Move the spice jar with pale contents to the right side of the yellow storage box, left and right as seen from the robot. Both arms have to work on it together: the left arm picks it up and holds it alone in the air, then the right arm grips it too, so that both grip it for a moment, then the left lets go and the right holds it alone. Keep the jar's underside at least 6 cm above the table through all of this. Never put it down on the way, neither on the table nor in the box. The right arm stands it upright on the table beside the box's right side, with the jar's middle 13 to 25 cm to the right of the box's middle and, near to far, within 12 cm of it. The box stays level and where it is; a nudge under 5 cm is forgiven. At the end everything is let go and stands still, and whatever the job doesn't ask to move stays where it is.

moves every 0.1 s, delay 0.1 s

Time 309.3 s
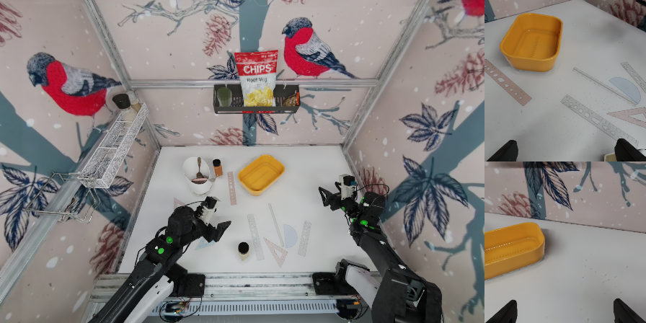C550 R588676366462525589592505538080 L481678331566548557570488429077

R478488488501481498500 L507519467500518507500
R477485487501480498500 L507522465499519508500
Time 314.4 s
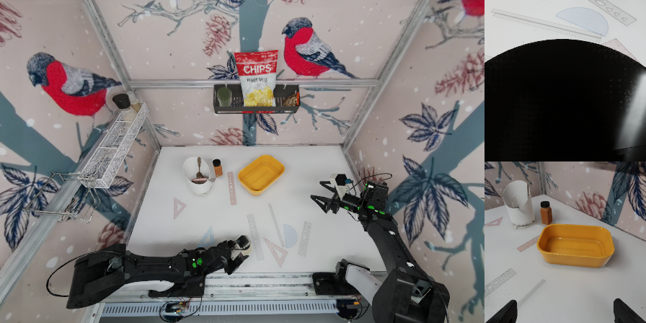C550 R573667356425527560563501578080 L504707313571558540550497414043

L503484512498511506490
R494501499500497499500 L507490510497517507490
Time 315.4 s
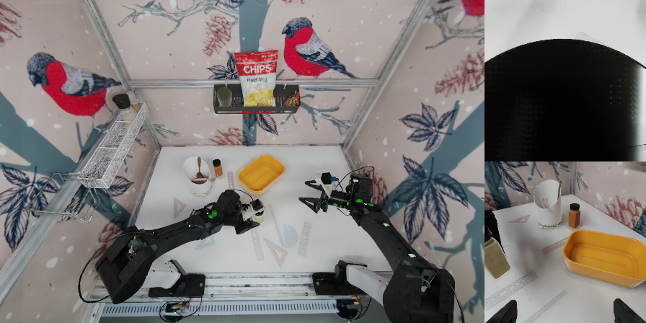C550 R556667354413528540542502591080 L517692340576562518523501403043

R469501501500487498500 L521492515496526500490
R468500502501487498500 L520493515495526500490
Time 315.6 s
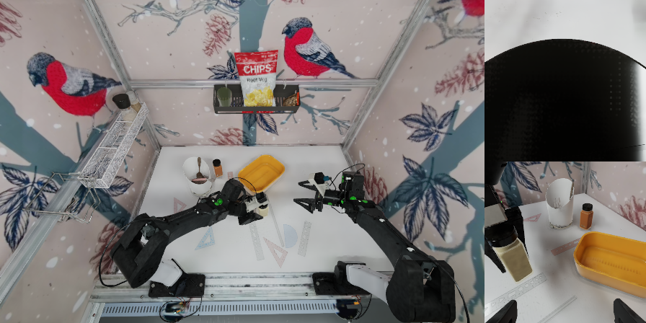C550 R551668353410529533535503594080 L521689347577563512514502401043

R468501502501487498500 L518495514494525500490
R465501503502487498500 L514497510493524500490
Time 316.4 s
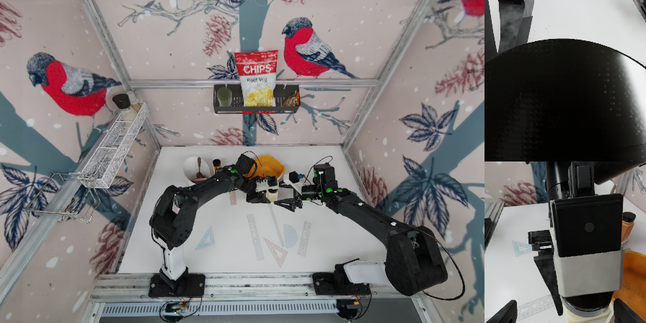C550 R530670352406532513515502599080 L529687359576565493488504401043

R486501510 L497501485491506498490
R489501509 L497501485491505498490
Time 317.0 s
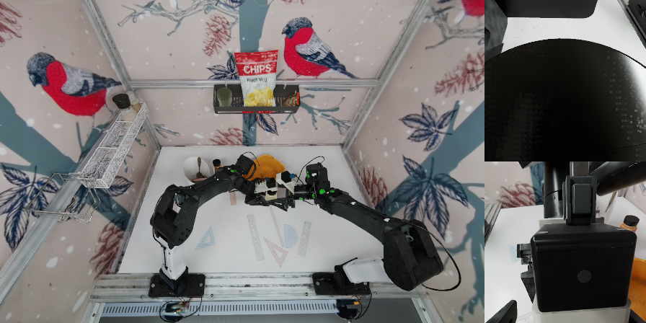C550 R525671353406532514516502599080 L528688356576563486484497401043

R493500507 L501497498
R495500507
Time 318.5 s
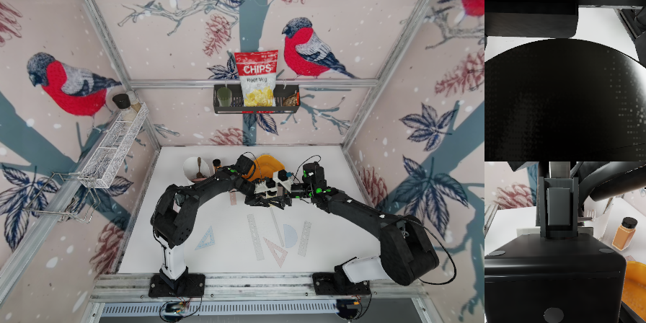C550 R523670356406531516517500599080 L529687355577562484483496402043

R502490498
R503494496499499499460
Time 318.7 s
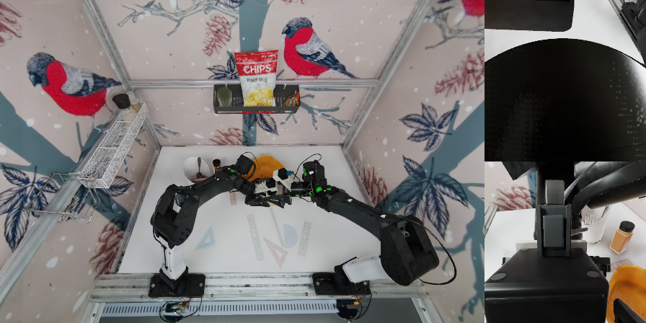C550 R523668356406531516517500599080 L529687355577562484483496402043

R503497496499499499460
R503498495499500500463
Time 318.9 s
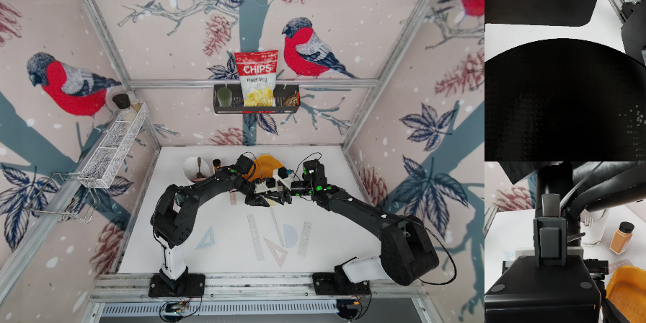C550 R523668355406531514515501599041 L529687356577562485483497401043

R504498498500501499482 L500501498
R505498499500501499485 L500501497
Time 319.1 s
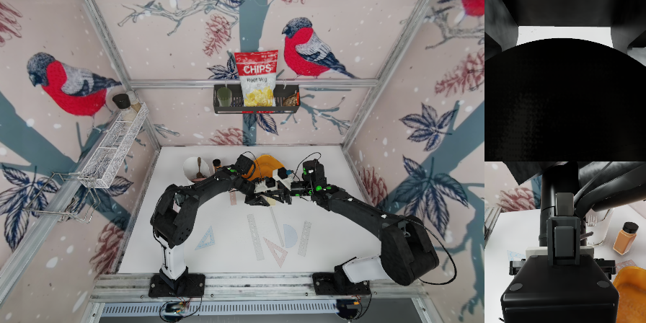C550 R523668355406531514515501599039 L529687356577562485483497401043

R505498499500501499485 L500501498
R504498498500501499485 L500501498
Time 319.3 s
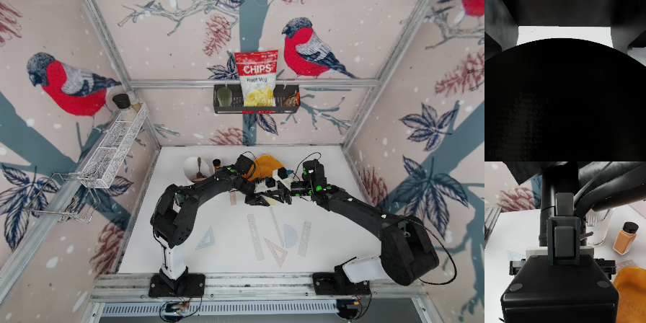C550 R523668355406531514515501599039 L529687356577562485483497401043

R502498498 L499501498
R502499498 L499501499
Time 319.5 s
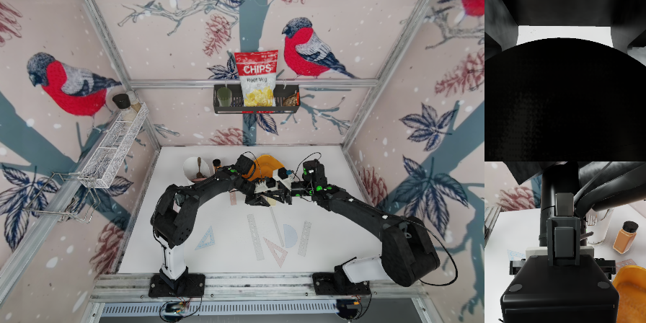C550 R523668355406532514516501599039 L529687355577561485483497402043

L498501499
L498502500
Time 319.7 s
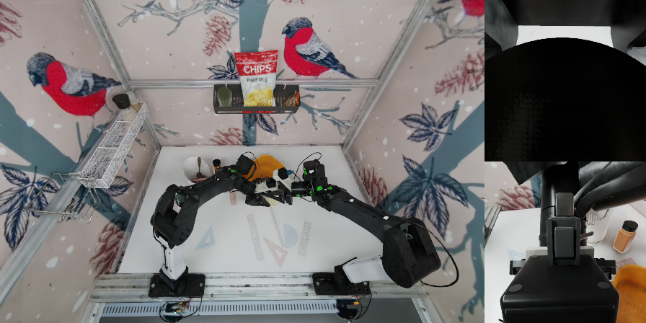C550 R523668355406532514516501599039 L529687355577561484482497402043

L497502500
L497502500
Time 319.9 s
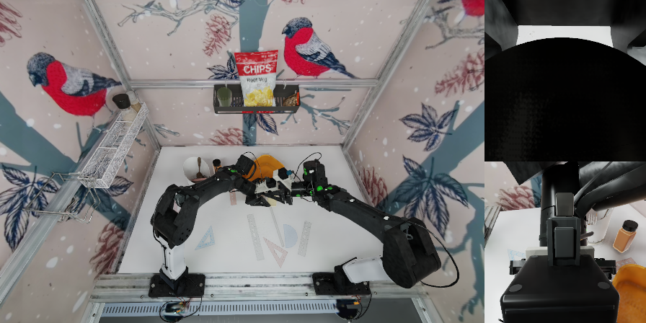C550 R523668355406532514516501599039 L529687355578561484482497402042

L497502500
L497502500
L497502500
L497502500
L498502500
L498502500
L498502500
L498502500499499501518
L498502500499499501518
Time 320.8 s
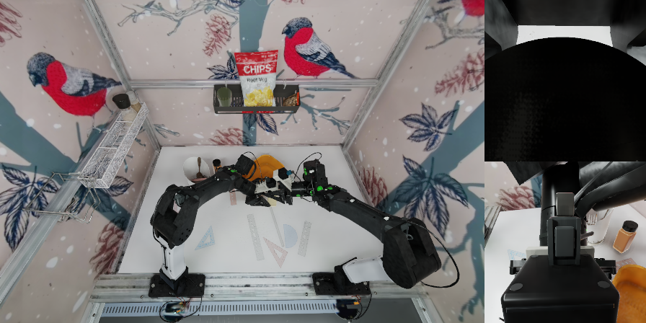C550 R523668355406532514516501599039 L529687355577561484482497402045

L498502500499499501515
R498499499 L502501499
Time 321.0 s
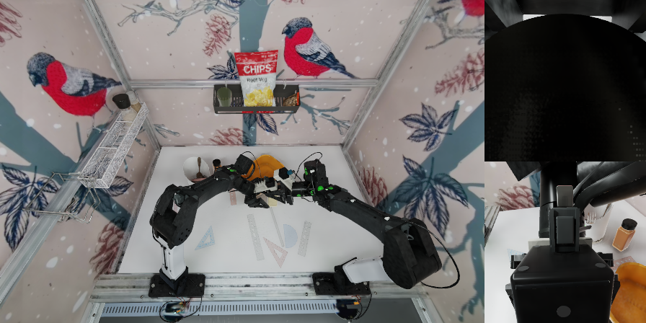C550 R524668355407533515517502599039 L528687356577562485484496401059

R497499499 L504501498
R497499499 L504500498
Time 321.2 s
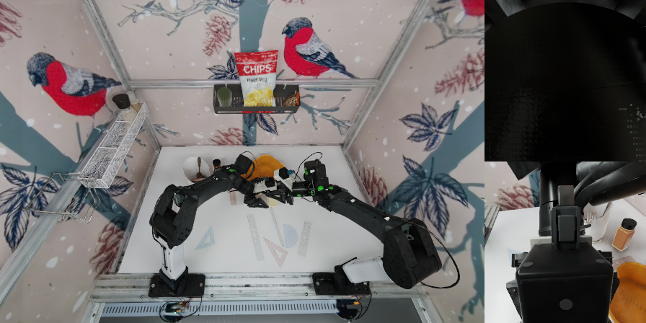C550 R524668355407533515517502599039 L527687356577563485484496401059

R510499504501501501490 L496500499500501499516
R523500508501503502490 L488500502500501499516
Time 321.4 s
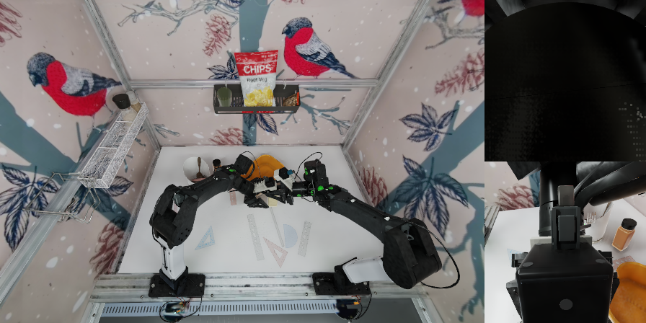C550 R524668355407533515516502599039 L527687356577563485484496401067

R533500516501504502490 L480499502500501499509
R536500522501505502490 L474498503
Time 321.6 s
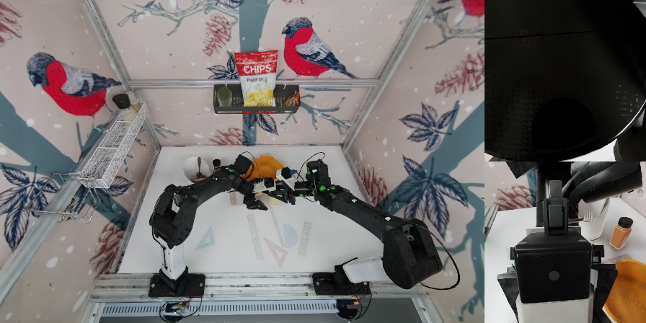C550 R530668358407532519521502598039 L525688356576563486485496401075

R533501524501503501490 L473496502
R520501516 L481496499500503497500
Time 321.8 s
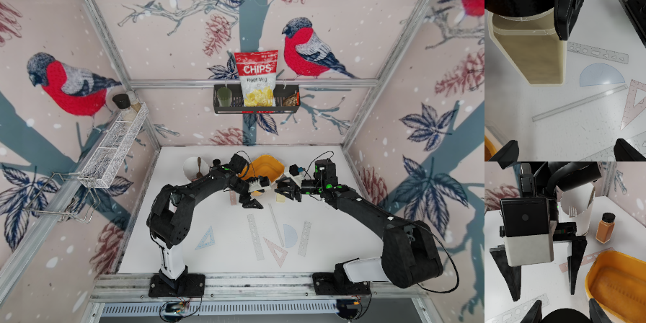C550 R536668362408531524525500597039 L520688358576564487487496401075

R519503521500500501490 L486496497500504497500
R520504524499500502490 L488497495499504497500
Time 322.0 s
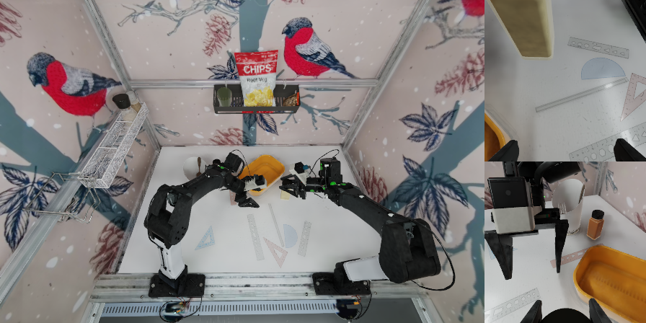C550 R540669365409531526527500596039 L517688358576564487486497401075

R524505530499501502490 L488496496499503497500
R520504524 L490495497499503497500
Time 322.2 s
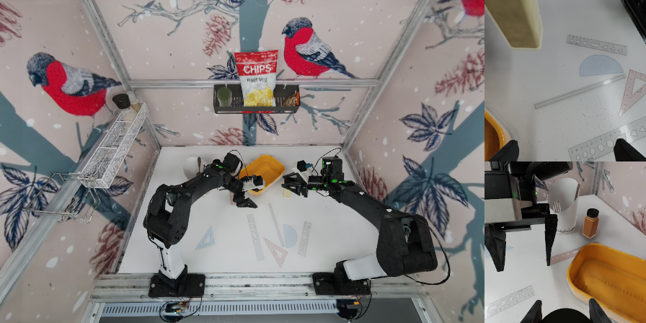C550 R544670370409531527529500596039 L515688358576564487485497401075

R518506523500501502490 L495495496499503497500
R518507525499501503490 L499495496499503497500
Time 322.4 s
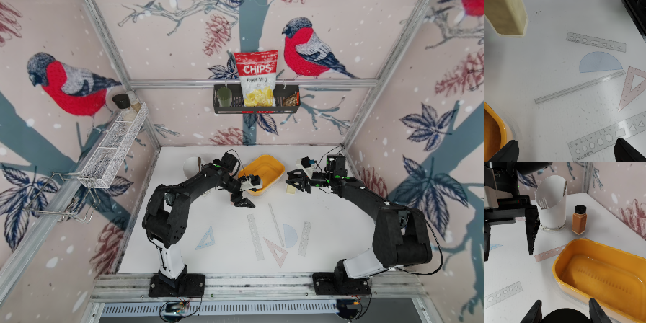C550 R549671374410531530532499595039 L513688358576564486485496401075

R522510531499501503490 L501494496499502497500
R518507527 L501494497499502497500
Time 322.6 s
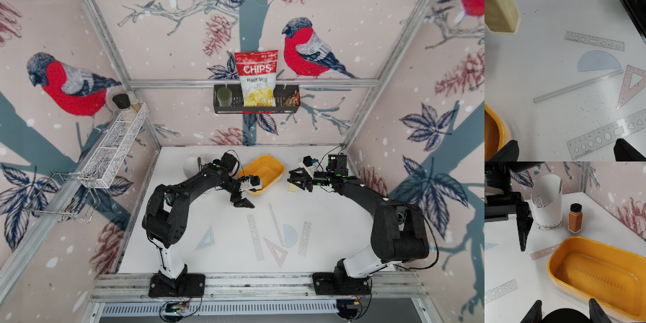C550 R551673378410530531533501594039 L513689358576564486485496401075

R518509526500501502490 L501494498499502497500
R517512525500501503490 L501495498500501497500
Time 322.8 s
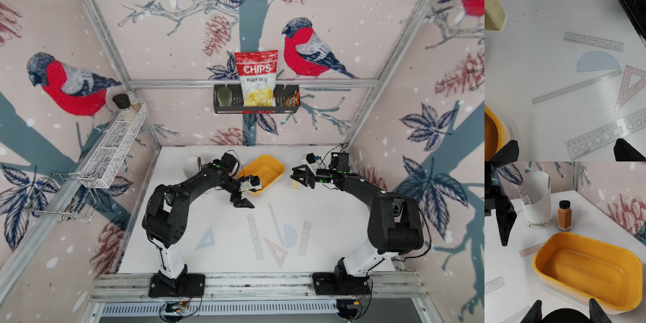C550 R556674383411530534536500593039 L513688357576563485484496401075

R519517530499502503490 L501495500
R515515525499501503490 L501497501
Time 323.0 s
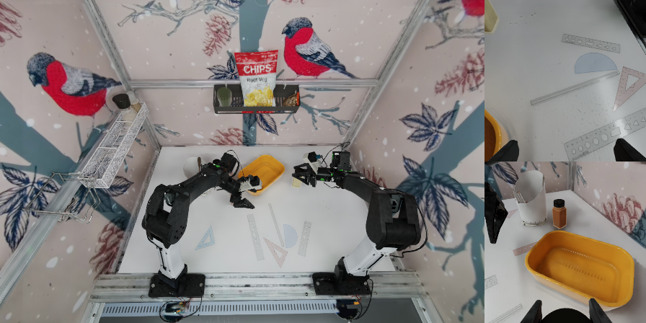C550 R558677386411530535537501593039 L514688357577562484483496402075

R516517526501502503490 L501498501
R515519526502502503490
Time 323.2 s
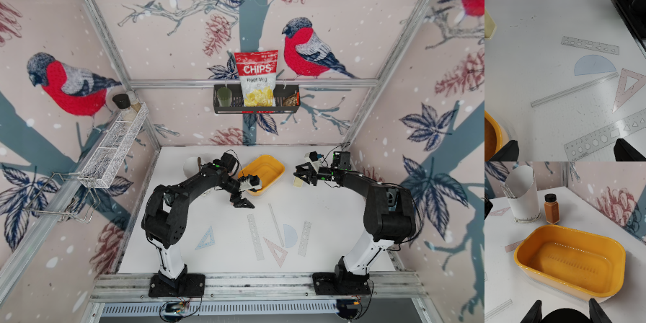C550 R561680390412530537539502592039 L514687357577562484483496402075

R515522528502503503490
R515530527501505503490
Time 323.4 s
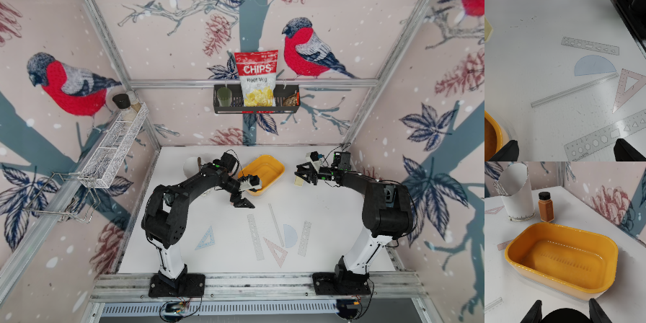C550 R564684394413529539541501591039 L514687357577562484483496402075

R513533525502506503490
R508524519502504503490
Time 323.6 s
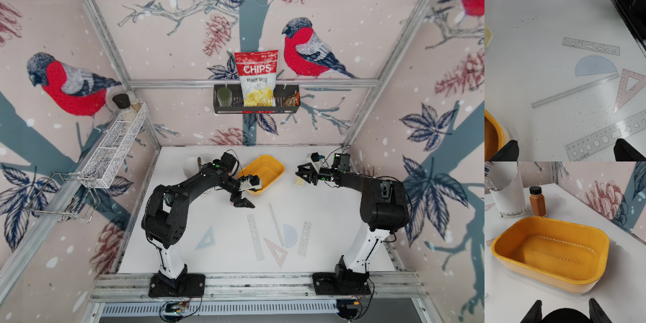C550 R566689397413528541543500590039 L514687358577561485483497401075

R506527513500505502490
R505530510499505502490
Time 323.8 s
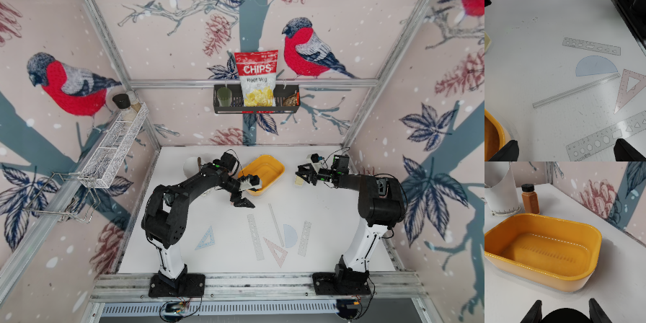C550 R567692399414526543545499589039 L514687358577561485483497401075

R504531508499505502490
R504531507498504501490
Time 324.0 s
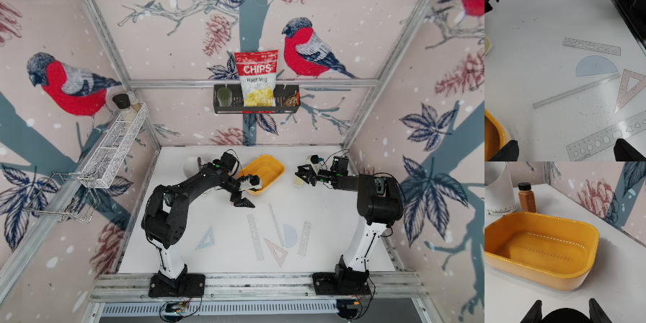C550 R567695400414525545546499589039 L514687358577561485483497401075

R503522505498503501490
R503513505
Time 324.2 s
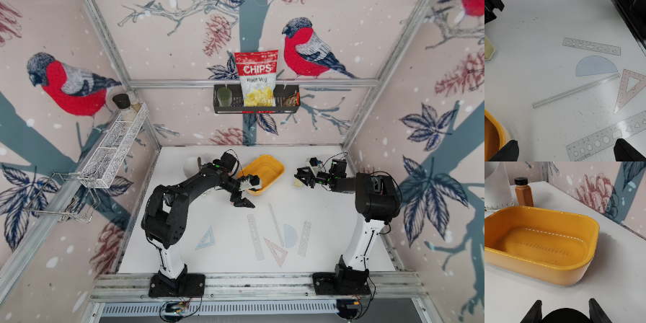C550 R567698400415525546547499588039 L514687358577561485483497401075

R503512503497502501521
R502513502496502501521
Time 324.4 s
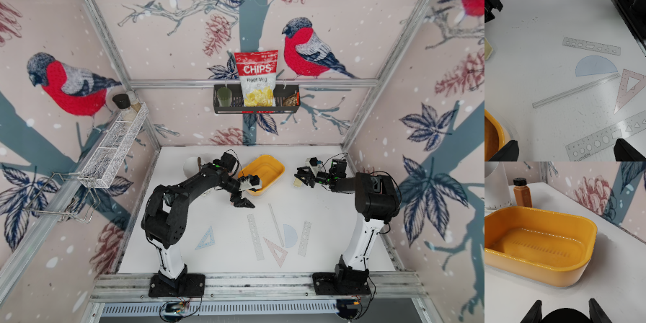C550 R567697401415524546547497588043 L514687357577561485483497401075

R502514501495502501516
R502515500494502501500
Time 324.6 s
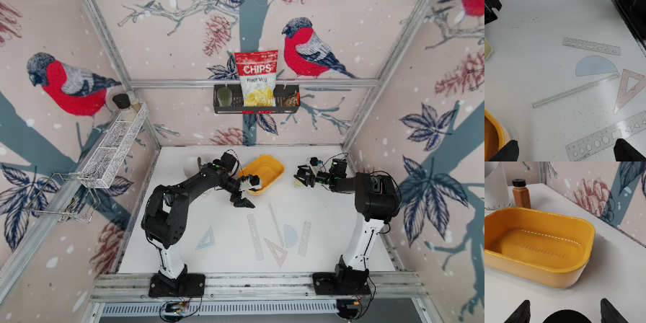C550 R567698401415524547547497588059 L514687357577561485483497401075

R501513499495501500500
R501508499496501500500
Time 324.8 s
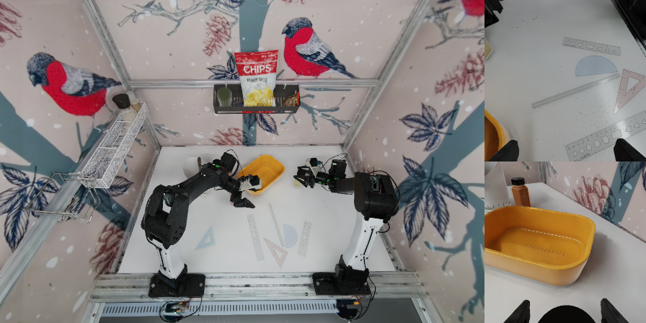C550 R567700401415524546548499588059 L514687357577561485483497401075

R502497499498501500516
R502488498498501500516
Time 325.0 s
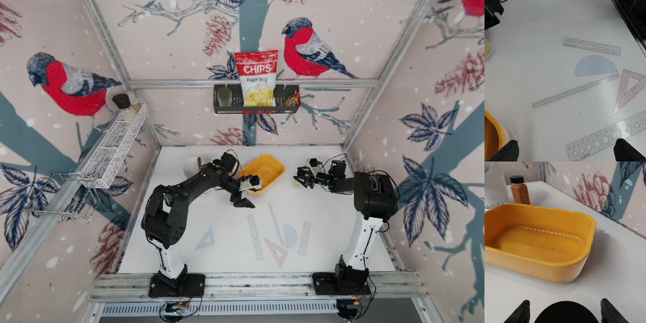C550 R567700401415525546548500588066 L514687357577561485483497401075

R506479496498500500509
R508470495
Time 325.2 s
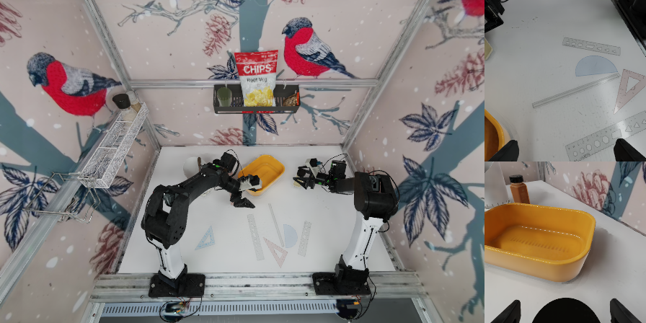C550 R568701401415526546548503587074 L514687357577561485483497401075

R510463495
R507462497505499499500
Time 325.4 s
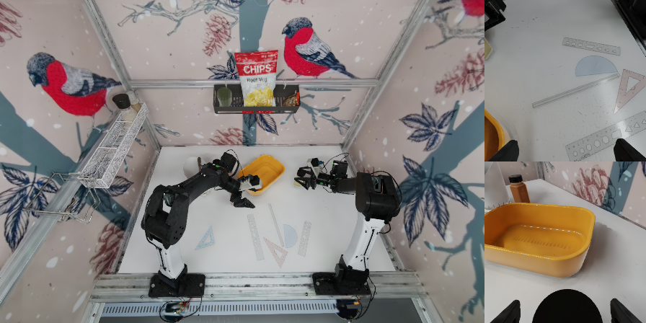C550 R570698400416527547550506586075 L514687357577561485483497401075

R505466496505498499500
R503472494504497500500
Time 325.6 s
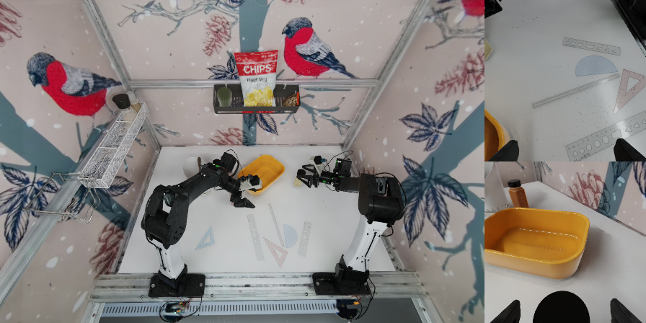C550 R572695400416527548551505586075 L514687357577561485483497401075

R503474494504497500500
R503473495505497500500
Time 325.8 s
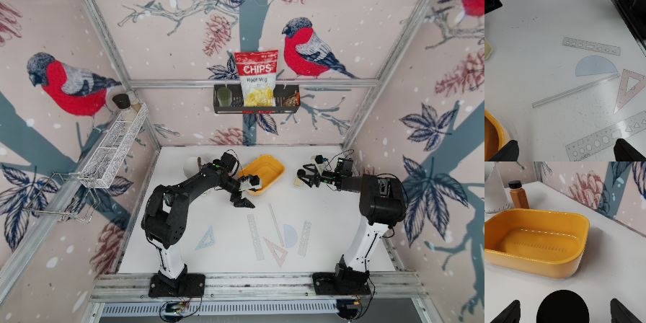C550 R573694399416528548551506586075 L514687357577561485483497401075

R502471495506497500500
R502470496506497500500
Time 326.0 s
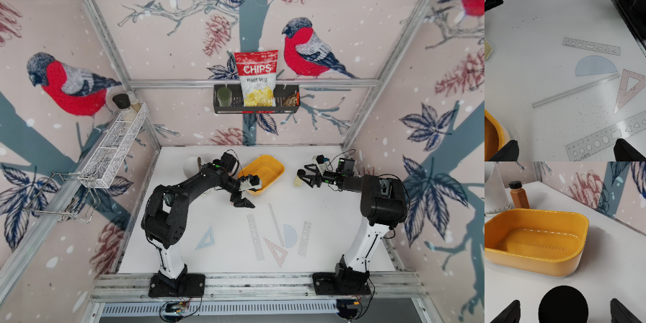C550 R573693399417528548551506586075 L514687357577561485483497401075

R502470496506497500500
R501473497506496499500
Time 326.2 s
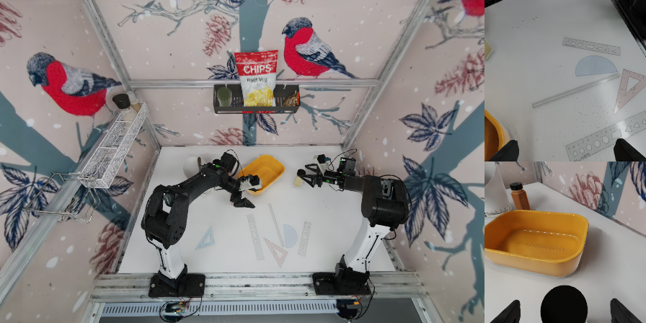C550 R574692398417528548551506586075 L514687357577561485483497401075

R499476497506496499500
R498479497506496500500
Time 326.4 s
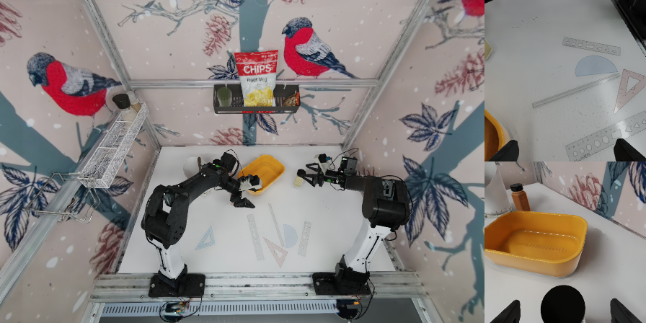C550 R575691398417528547551506586075 L514687357577561485483497401075

R497480497506497500500
R497479497506497500500
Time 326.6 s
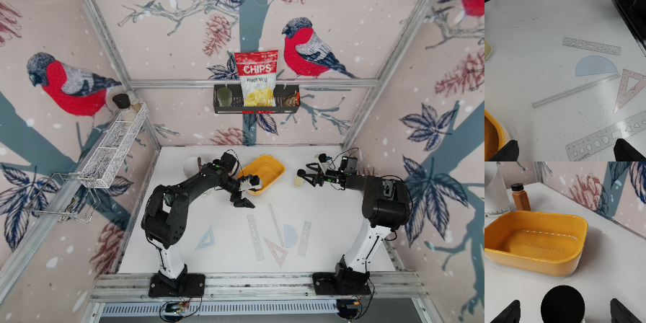C550 R575691398416528547550506586075 L514687357577562485483497401075

R497480498506497500500
R498482498505498500500
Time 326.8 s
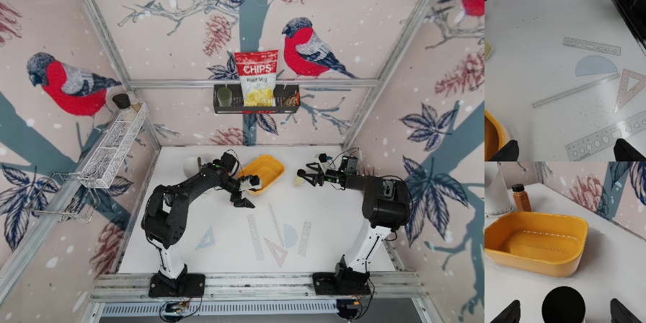C550 R574689398416527547550504587075 L514687358577562485483497401075

R498488499503498500500
R499495500
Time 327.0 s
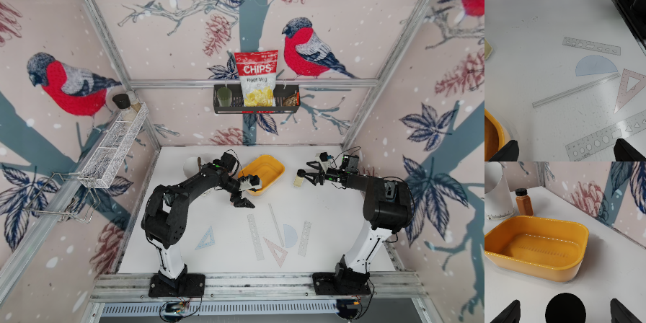C550 R574686398415526547549502587075 L514687358577562485483497401075

hold
hold
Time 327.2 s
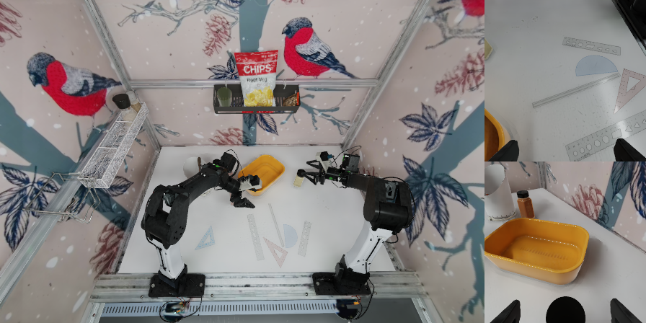C550 R574685398415525546548501588075 L514687358577562485483497401075

R500502500
hold
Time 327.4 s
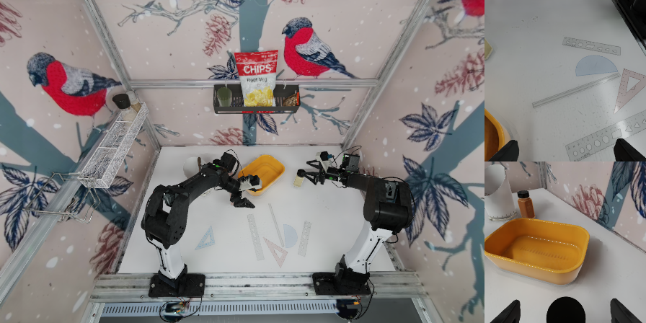C550 R574686398415526546548501588075 L514687358577562485483497401075

hold
hold
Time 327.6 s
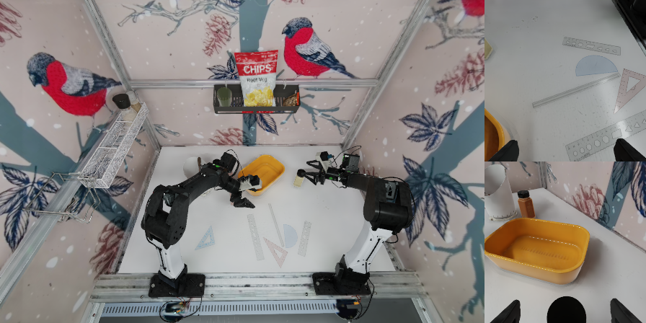C550 R574686397415526546548502588075 L514687358577562485483497401075

hold
hold
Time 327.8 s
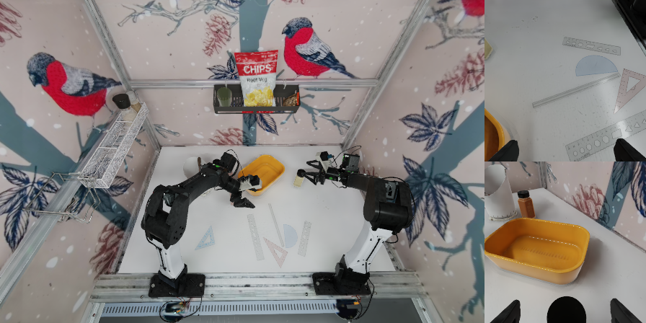C550 R574686398415526546548502588075 L514687358577562485483497401075

hold
hold
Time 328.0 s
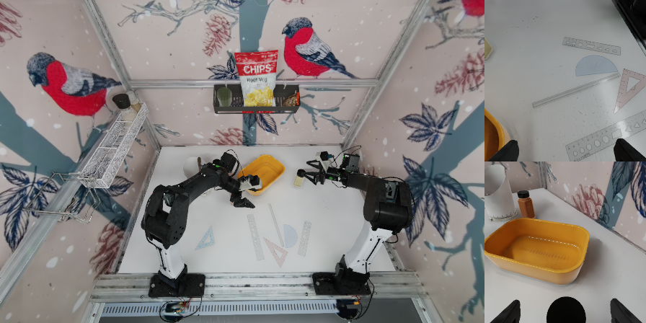C550 R574685398415526546548502588075 L514687358577562485483497401075

hold
hold
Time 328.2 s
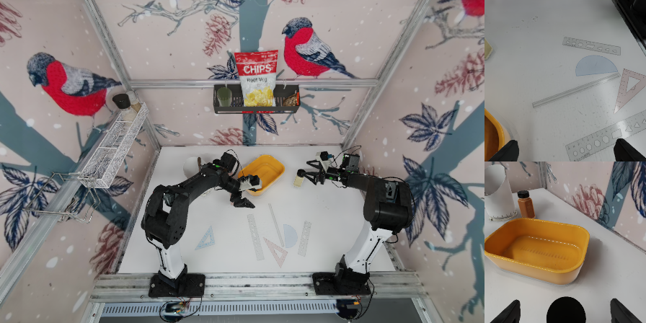C550 R574685398415526546548502588075 L514687358577562485483497401075

hold
hold
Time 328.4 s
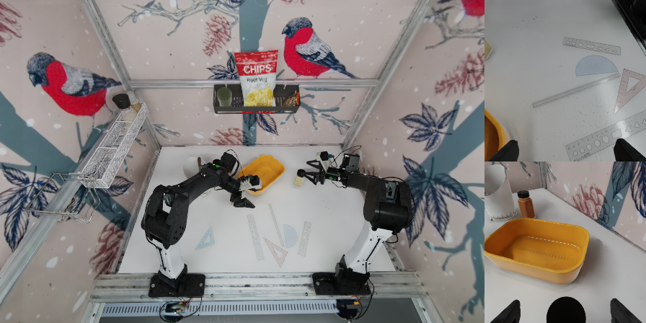C550 R574685398415526546548502588075 L514687358577562485483497401075

hold
hold
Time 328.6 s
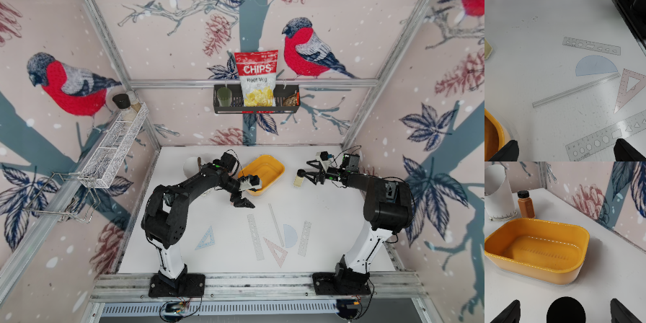C550 R574685398415526546548502588075 L514687358577562485483497401075

done
